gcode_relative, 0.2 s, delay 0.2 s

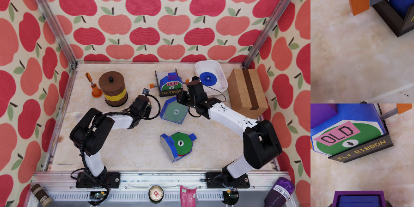R 390 -103 144, 66 29 -70, -6 -90 -43, 46. L 393 97 53, 73 -19 -65, -31 -95 -7, 0. Camera -141 50 963, 51 -1 -86, 0 -100 1

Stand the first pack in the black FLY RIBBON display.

T1 G91 G1 X-17.2 Y-3.7 Z-5.2 A-6.8 B-12.4 C1.5 S0.0
T2 G91 G1 X4.1 Y-2.8 Z-3.0 A-0.2 B-0.2 C1.0 S0.0
